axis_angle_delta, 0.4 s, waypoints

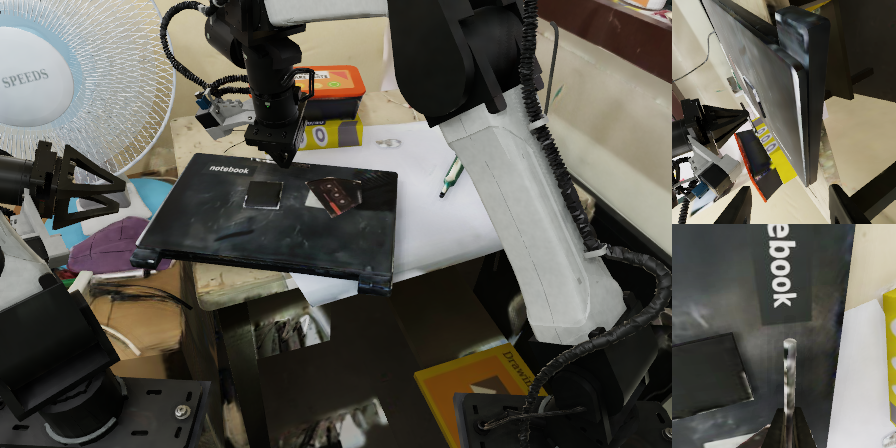R 371 87 55, 22 -4 -97, 97 -13 22, 5. L 264 302 58, 31 -85 -42, 17 48 -86, 47. Camera -196 0 439, 74 1 -67, 3 -100 3

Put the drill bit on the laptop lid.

right position: 0.2 0.4 -1.9; rotation: -0.56 -0.74 0.37 1.1; gripper: 0.3
left position: 0.0 0.0 0.0; rotation: 0.87 0.32 -0.39 0.1; gripper: 4.7
